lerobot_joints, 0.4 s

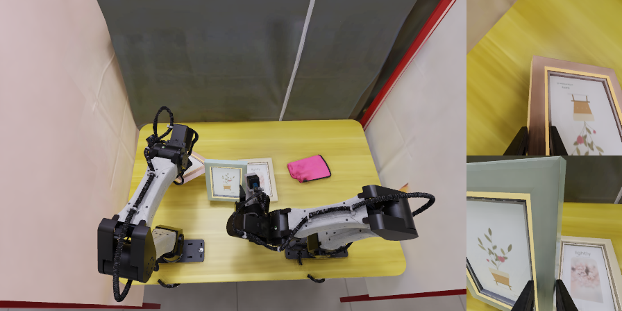R joints 86 68 27 -12 63 55, 165 -3 123, 91 22 -36, 20 -98 -8, 20. L joints -13 67 49 -55 -20 -51, 240 235 113, 33 28 -90, 66 -75 1, 21. Camera -169 49 944, 48 -2 -88, -3 -100 1
{"right_j1.pos": 86.4, "right_j2.pos": 68.3, "right_j3.pos": 27.2, "right_j4.pos": -12.0, "right_j5.pos": 62.9, "right_j6.pos": 54.8, "right_grip.pos": 22, "left_j1.pos": -12.9, "left_j2.pos": 67.1, "left_j3.pos": 48.8, "left_j4.pos": -55.5, "left_j5.pos": -20.3, "left_j6.pos": -51.4, "left_grip.pos": 22}

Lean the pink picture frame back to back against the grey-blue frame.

{"right_j1.pos": 86.4, "right_j2.pos": 68.4, "right_j3.pos": 27.0, "right_j4.pos": -12.4, "right_j5.pos": 63.1, "right_j6.pos": 54.9, "right_grip.pos": 0, "left_j1.pos": -9.4, "left_j2.pos": 83.4, "left_j3.pos": 69.7, "left_j4.pos": -69.6, "left_j5.pos": -4.6, "left_j6.pos": -36.8, "left_grip.pos": 0}
